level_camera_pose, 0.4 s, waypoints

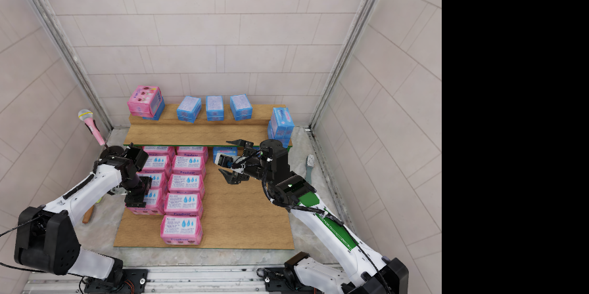R 14 547 411, -74 30 60, -28 67 -69, 92. L -302 756 365, 4 100 6, -5 6 -100, 69. Camera 860, -1 77 64, 100 1 0
R503637353426530560472567431092 L425689341504600506495506400069

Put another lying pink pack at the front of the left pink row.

R503636353426530560472567431093 L422692337500600499498499400028
